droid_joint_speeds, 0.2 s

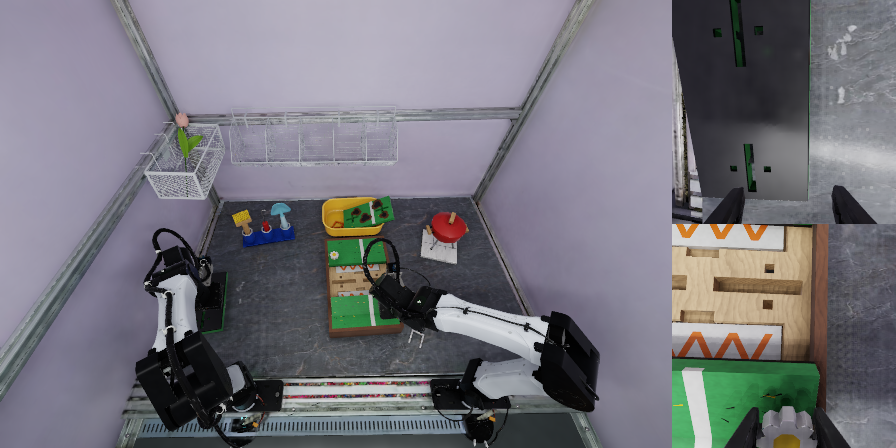R joints 53 78 48 -38 24 43, 231 -109 88, 53 3 -85, 8 -100 1, 30. L joints 30 74 55 -58 1 23, 221 426 110, 20 10 -97, 13 -99 -8, 54. Camera -118 54 877, 64 0 -77, -1 -100 -1

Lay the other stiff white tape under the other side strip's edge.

[-0.13, 0.14, 0.13, -0.05, -0.11, -0.06, 0.71, 0.04, 0.01, 0.00, 0.00, 0.01, 0.01, 0.41]
